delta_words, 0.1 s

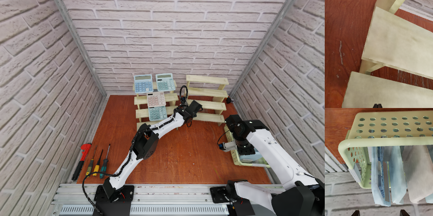R 446 631 229, 56 83 -3, 8 -2 100, 36. L 185 684 516, 21 67 71, 93 -37 7, 0. Camera 799, 1 78 63, 100 -1 0

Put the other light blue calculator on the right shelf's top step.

R right 18 down 24 away 8 tipaway 1 ccw 2 close 1 L right 0
